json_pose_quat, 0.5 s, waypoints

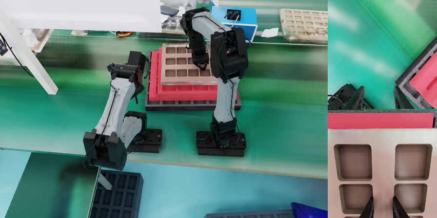R 302 -94 140, -1 -26 -97, -100 -4 2, 28. L 128 219 148, 34 34 -88, 71 -70 0, 46. Camera -411 0 899, 53 7 -84, 7 -100 -4
{"right": {"position": [0.302, -0.094, 0.140], "rotation": [0.097, 0.716, -0.686, 0.086], "gripper": 0.028}, "left": {"position": [0.128, 0.219, 0.148], "rotation": [0.094, -0.894, -0.374, -0.228], "gripper": 0.046}}

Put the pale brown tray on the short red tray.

{"right": {"position": [0.303, -0.093, 0.117], "rotation": [0.091, 0.719, -0.683, 0.090], "gripper": 0.016}, "left": {"position": [0.128, 0.218, 0.148], "rotation": [0.093, -0.894, -0.374, -0.228], "gripper": 0.047}}
